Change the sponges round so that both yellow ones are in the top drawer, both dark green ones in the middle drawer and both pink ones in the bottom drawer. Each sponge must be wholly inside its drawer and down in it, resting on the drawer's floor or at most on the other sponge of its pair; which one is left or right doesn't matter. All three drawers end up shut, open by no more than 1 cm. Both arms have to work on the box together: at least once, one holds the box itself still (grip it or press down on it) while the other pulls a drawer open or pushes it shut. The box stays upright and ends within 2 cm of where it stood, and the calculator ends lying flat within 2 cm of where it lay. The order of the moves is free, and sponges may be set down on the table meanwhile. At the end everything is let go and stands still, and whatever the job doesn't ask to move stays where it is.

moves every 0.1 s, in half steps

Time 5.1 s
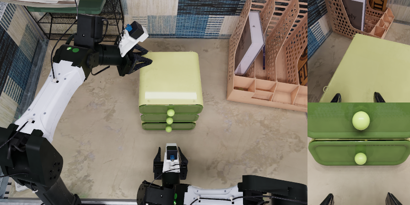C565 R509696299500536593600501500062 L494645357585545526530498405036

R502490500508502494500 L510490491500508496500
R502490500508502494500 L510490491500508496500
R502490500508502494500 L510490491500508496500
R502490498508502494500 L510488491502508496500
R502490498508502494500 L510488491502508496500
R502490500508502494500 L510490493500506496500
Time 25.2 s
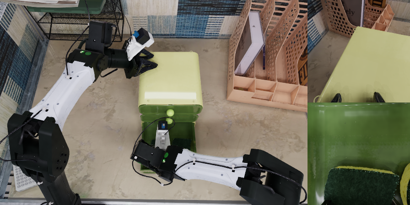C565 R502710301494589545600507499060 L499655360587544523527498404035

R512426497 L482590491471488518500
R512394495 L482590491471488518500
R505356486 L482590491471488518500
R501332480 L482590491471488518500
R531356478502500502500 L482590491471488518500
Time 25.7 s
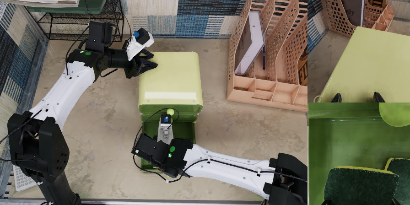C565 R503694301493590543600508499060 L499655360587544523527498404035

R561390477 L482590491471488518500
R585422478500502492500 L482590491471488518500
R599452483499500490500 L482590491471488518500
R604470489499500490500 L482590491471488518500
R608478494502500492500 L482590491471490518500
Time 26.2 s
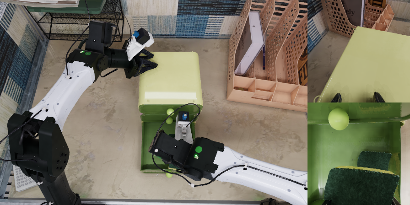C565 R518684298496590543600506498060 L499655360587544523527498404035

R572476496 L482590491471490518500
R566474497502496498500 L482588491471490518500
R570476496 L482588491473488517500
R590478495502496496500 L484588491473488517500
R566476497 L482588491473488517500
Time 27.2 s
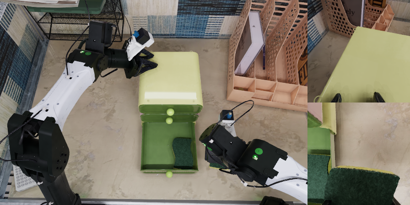C565 R547682298501590544600501495060 L499655360587544523527498404035

R566496503500492498500 L482588491471488518500
R582500506500494498500 L484588491473490517500
R554492505502492500500 L482588491473490517500
R545494512504488502500 L482588491473488517500
R547504520504486502500 L482588491471488518500
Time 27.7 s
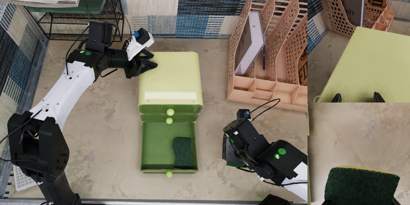C565 R563684299504591542600498495059 L499655360587544523527498404035

R565512527504490502500 L482588491471488518500
R541502522506488504500 L482588491471488518500
R532502530508484506500 L482588491473488517500
R532506540508484506500 L482588491473490517500
R551516547508488506500 L482588491471488518500
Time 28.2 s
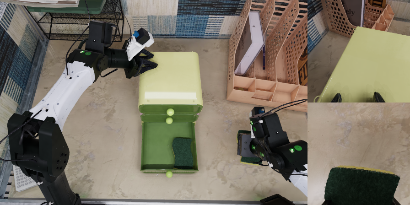C565 R575689303505592540600498493059 L499655360587544523527498404035

R530506539510486503500 L482588491471488518500
R518518539510484503500 L484588491471490518500
R512530541512484505500 L482588491473488517500
R524546545510488505500 L482588491473488517500
R514556537512490503500 L482588491471488518500
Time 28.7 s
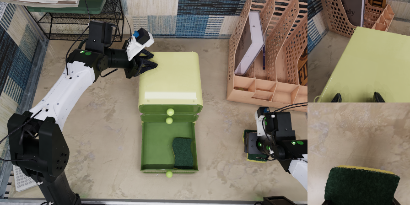C565 R584700306504593537600498494059 L499655360587544523527498404035

R498554538516488503500 L482588491471488518500
R488538537518490503500 L482590491471488518500
R488524535518492503505 L482588491471488518500
R490512535520494503500 L482588491471488518500
R490500531518496503527 L482588491471488518500
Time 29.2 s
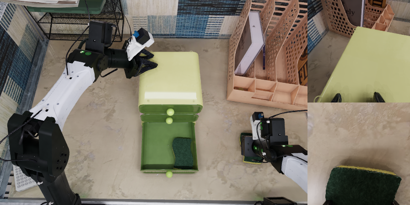C565 R585712308503592538600498497057 L499655360587544523527498404035

R491496522514496503527 L482588491471488518500
R491492518510496503517 L482588491471488518500
R493492510506496504500 L482588491473488517500
R492492508504496502500 L484588491471490518500
R492492506 L482588491471488518500
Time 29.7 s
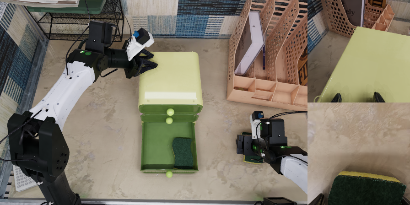C565 R585713310502591542600499497083 L499655360587544523527498404035

R490448507 L482588491471488518500
R492406504 L482588491473488517500
R476370497 L482588491471488518500
R459354490506496502500 L482588491471488518500
R440390465 L482588491471488518500
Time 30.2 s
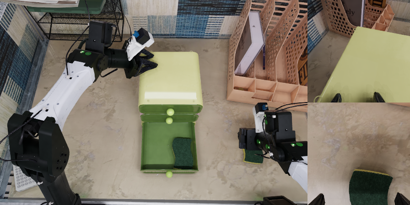C565 R580695311500588547600500501083 L499655360587544523527498404035

R437428445492502500500 L484588491471490518500
R443450441490506501500 L482588491471488518500
R443452449494510498500 L482588491471488518500
R440444461502514498500 L482588491471488518500
R438442467504514500500 L482588491471488518500
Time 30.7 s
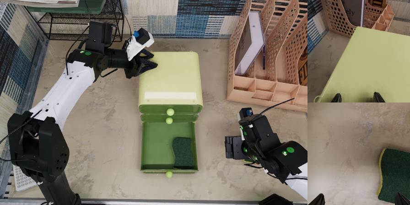C565 R565688301498591541600499507083 L499655360587544523527498404035

R437450477506516498500 L484588491471490518500
R437460483506518496500 L482588491471488518500
R433466489506516496500 L482588491471488518500
R432470498508516496500 L482588491471488518500
R428472506510516495500 L484588491471490518500
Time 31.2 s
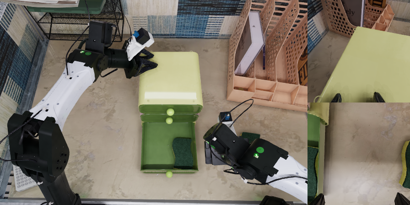C565 R549686297503592539600494505083 L499655360587544523527498404035

R426476510512514493500 L484588491473490517500
R423480514512512493500 L482588491473488517500
R423480516512512493500 L482588491471488518500
R427480516512510495500 L482588491471488518500
R449476513510508497500 L482588491471488518500
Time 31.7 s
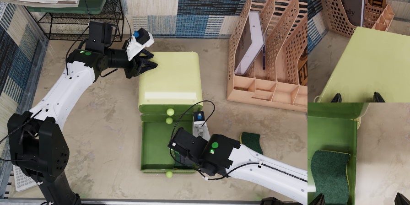C565 R532688299510591540599488503083 L499655360587544523527498404035

R460476510510508497495 L482588491471488518500
R466476508508506498495 L482588491471488518500
R464476508508504498500 L482588491471488518500
R468478506508502496500 L482588491471488518500
R474476505508502496500 L482588491471488518500
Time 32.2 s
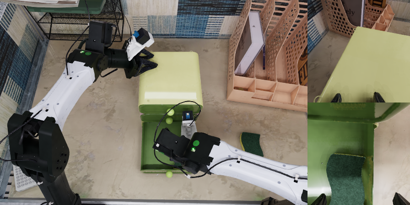C565 R525689300513590541599486501079 L499655360587544523527498404035

R478476505508502498500 L482588491471488518500
R480476505508502498500 L482588491471488518500
R482476505508502498500 L482588491471488518500
R480474503508502498500 L482588491471488518500
R482474503508500498500 L482588491471488518500
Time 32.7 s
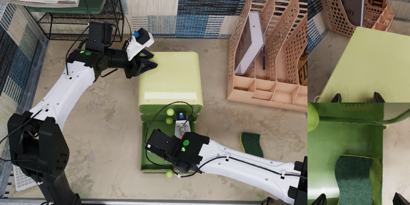C565 R522689300514590541599485500079 L499655360587544523527498404035

R488474503508500498500 L482588491473488517500
R494474502506500498500 L482588491471488518500
R498474504506502498500 L482588491471488518500
R498474504506500500500 L482588491471488518500
R498474502506500500500 L482588491471488518500
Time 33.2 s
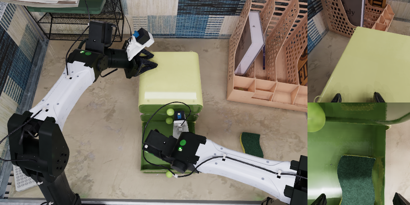C565 R521689300515590541599484500079 L499655360587544523527498404035

R498474502506500500500 L482588491471488518500
R498474502506500500500 L482588491471488518500
R498474502506500500500 L482588491471488518500
R498474502506500500500 L484588491471490518500
R498474502506500500500 L482588491471488518500
R498476502506500500500 L482588491471488518500
R500482502 L482588491471488518500
R502488502 L482588491471488518500
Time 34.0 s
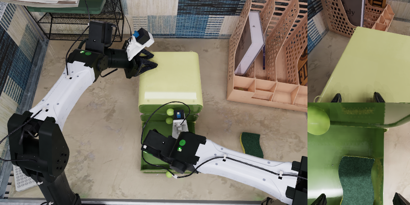C565 R520687300515589543599483500079 L499655360587544523527498404035

R502492502 L482588491471488518500
R500492502 L482588491471488518500
R500492502 L482588491471488518500
R500492500 L484588491471488518500
R500492500 L484588491471488518500
R500492502 L482588491471488518500
R500492502 L482588491473488517500
R500492500 L482588491471488518500
R500492502 L482588491471488518500
R500492502 L482588491471488518500
R500492502 L482588491471488518500
R500492502 L482588491471488518500
R496522506 L484588491471488518500
R493550510 L482588491471488518500
R491572512 L482588491471488518500
R494588508 L482588491471488518500
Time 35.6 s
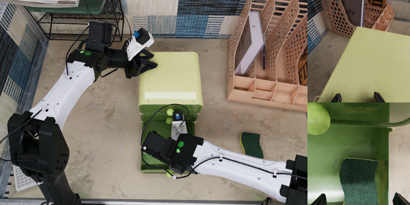C565 R520691301515589544599484499079 L499655360587544523527498404035

R496586506 L482588491473488517500
R496568506 L482588491471490518500
R500556508 L482588491471488518500
R504548508 L482588491471488518500
R510544505 L482588491471488518500
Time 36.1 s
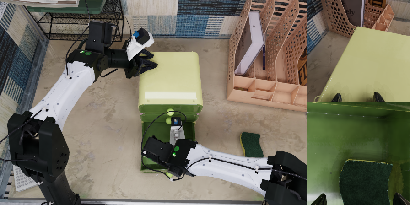C565 R519702301514589544599484500079 L499655360587544523527498404035

R510542503 L482588491471488518500
R510538503 L482588491471488518500
R510536501 L482588491471488518500
R512532499 L482588491471488518500
R512532499 L482588491471488518500
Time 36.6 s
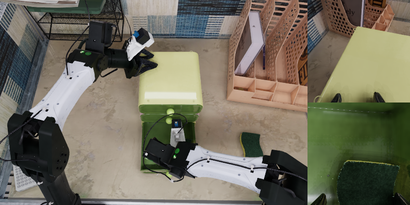C565 R519706301513589544599485499079 L499655360587544523527498404035

R510534501 L482588491471488518500
R510536501 L482588491471488518500
R512532499 L482588491471488518500
R512530497 L482588491471488518500
R512528497 L482588491471488518500
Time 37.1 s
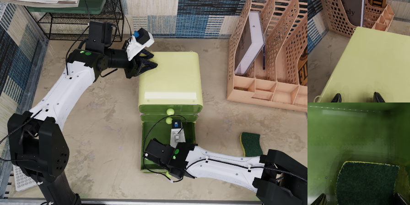C565 R520707301514588545599485499079 L499655360587544523527498404035

R512526497 L482588491471488518500
R512526495 L482588491471488518500
R512526495 L482588491471488518500
R512526495 L482588491471488518500
R512526495 L484588491471488518500
R512526497 L482588491471488518500
R512526495494500496500 L482588491471488518500
R512524491494500496500 L482588491471488518500
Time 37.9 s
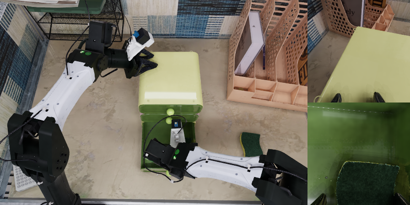C565 R520707302514587547599484500079 L499655360587544523527498404035

R511526489492502496500 L482588491471488518500
R511524487490502497500 L482588491471488518500
R509524488490502499500 L482588491471488518500
R509524488490502499500 L482588491471488518500
R509524488490502499500 L482588491471488518500
R511502489490502499500 L482588491471488518500
R512480491490502497500 L482588491471488518500
R510482491490502499500 L482588491471488518500
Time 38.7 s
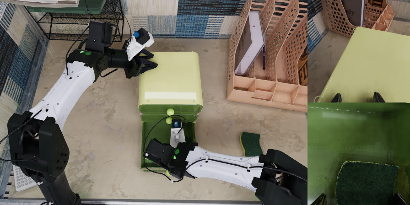C565 R520707303515587547599484499079 L499655360587544523527498404035

R510488491490502499500 L482588491471488518500
R504496494494500502500 L484588491473490517500
R498502498 L482588491471490518500
R498506498 L482588491471488518500
R498512498 L482588491471488518500
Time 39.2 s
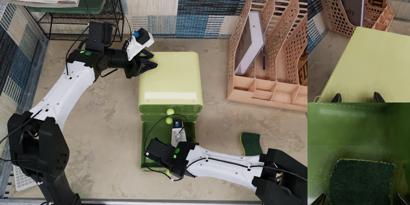C565 R521708302516588545598483499079 L499655360587544523527498404035

R496516498 L482588491471488518500
R496518498 L482588491473488517500
R496518498 L482588491471488518500
R498512496 L482588491471488518500
R500510496 L482588491471488518500
